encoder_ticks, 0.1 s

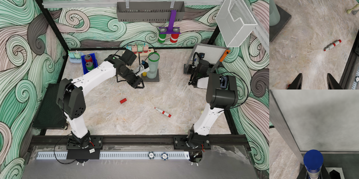R joints -10 109 50 36 1 2, 499 -392 98, 91 -16 -39, -19 -98 -3, 17. L joints -38 104 90 -53 27 11, 288 -18 172, -1 -58 -81, -81 -47 34, 41. Camera -157 2 876, 51 2 -86, 0 -100 -2
1931,3288,2618,2453,2054,2069,17,1615,3233,3074,1450,2359,2174,41

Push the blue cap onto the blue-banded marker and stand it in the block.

1932,3289,2616,2453,2051,2068,0,1617,3228,3067,1454,2355,2180,42
